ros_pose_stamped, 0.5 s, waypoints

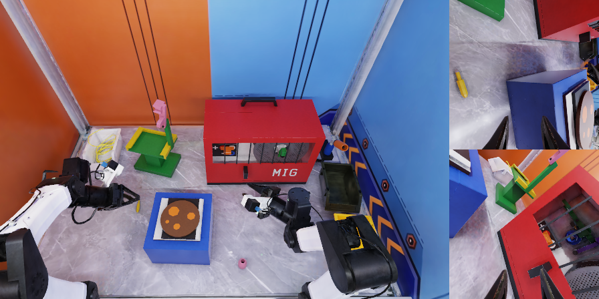R 329 -142 134, 66 74 -16, 58 -35 73, 36. L 297 227 135, 31 -69 -66, -16 -72 68, 36. Camera -127 -58 873, 65 -1 -76, -1 -100 0
right_pose: {position: {x: 0.3289, y: -0.1420, z: 0.1341}, orientation: {x: -0.508, y: -0.568, z: -0.648, w: 0.002}}
right_gripper: {position: 0.0360}
left_pose: {position: {x: 0.2972, y: 0.2267, z: 0.1353}, orientation: {x: 0.910, y: -0.015, z: 0.175, w: 0.375}}
left_gripper: {position: 0.0357}

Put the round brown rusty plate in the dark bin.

right_pose: {position: {x: 0.2813, y: -0.1049, z: 0.1430}, orientation: {x: -0.291, y: -0.678, z: -0.675, w: -0.009}}
right_gripper: {position: 0.0351}
left_pose: {position: {x: 0.2325, y: 0.1696, z: 0.1783}, orientation: {x: 0.859, y: -0.003, z: 0.013, w: 0.511}}
left_gripper: {position: 0.0359}
